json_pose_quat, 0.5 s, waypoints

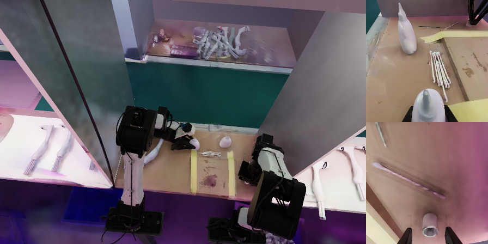R 183 -234 26, -3 2 -100, -35 -94 -1, 38. L 331 -7 28, -9 -92 -38, -100 9 2, 29. Camera -158 19 902, 57 3 -82, 9 -100 3
{"right": {"position": [0.183, -0.234, 0.026], "rotation": [0.008, -0.984, 0.175, 0.015], "gripper": 0.038}, "left": {"position": [0.331, -0.007, 0.028], "rotation": [0.414, 0.564, -0.611, 0.369], "gripper": 0.029}}

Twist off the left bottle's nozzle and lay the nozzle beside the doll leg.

{"right": {"position": [0.182, -0.197, 0.088], "rotation": [0.071, -0.944, 0.319, 0.051]}, "left": {"position": [0.297, -0.024, 0.067], "rotation": [0.391, 0.604, -0.571, 0.394], "gripper": 0.000}}
